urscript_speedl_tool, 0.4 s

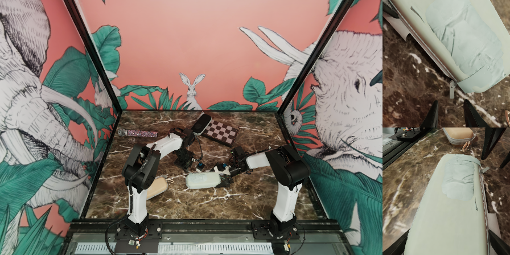R 135 878 362, -86 45 -23, -25 1 97, 83. L -5 852 410, 24 96 -17, -54 -1 -84, 32. Camera 894, 1 78 63, 100 -2 0

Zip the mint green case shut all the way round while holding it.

speedl(in_tool([0.005, -0.001, 0.000, 0.01, 0.04, -0.01]), a=5) # right
rq_move(141) # right
speedl(in_tool([-0.005, 0.001, 0.024, 0.00, 0.00, 0.00]), a=5) # left
rq_move(169) # left
